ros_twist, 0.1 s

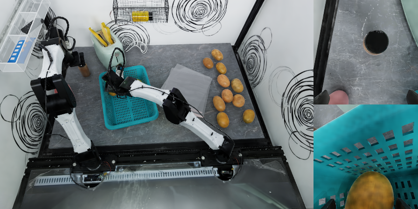R 414 228 52, 60 36 -71, 4 -90 -43, 75. L 479 423 168, 41 9 -91, 20 -98 0, 91. Camera -198 27 901, 49 -3 -87, -5 -100 1

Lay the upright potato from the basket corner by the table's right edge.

right_twist: {linear: {x: 0.006, y: 0.001, z: -0.008}, angular: {x: 0.00, y: 0.00, z: 0.00}}
right_gripper: {position: 0.076}
left_twist: {linear: {x: 0.000, y: 0.000, z: 0.000}, angular: {x: 0.00, y: 0.00, z: 0.00}}
left_gripper: {position: 0.091}
